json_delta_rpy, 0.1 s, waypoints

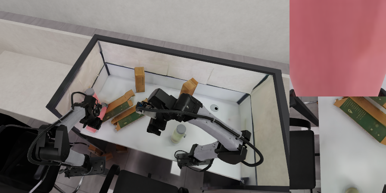R 140 -69 303, 14 42 -90, 93 -37 -3, 91. L 246 288 40, 2 8 -100, -41 -91 -8, 82. Camera -118 -24 982, 50 -3 -86, -7 -100 -1

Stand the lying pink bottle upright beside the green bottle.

{"right": {"position": {"x": 2.2, "y": 2.5, "z": 11.2}, "rotation": {"roll": 2.3, "pitch": -1.1, "yaw": 0.1}, "grip": 1.00}, "left": {"position": {"x": 0.3, "y": -0.7, "z": -0.3}, "rotation": {"roll": -0.3, "pitch": -0.6, "yaw": -0.4}}}
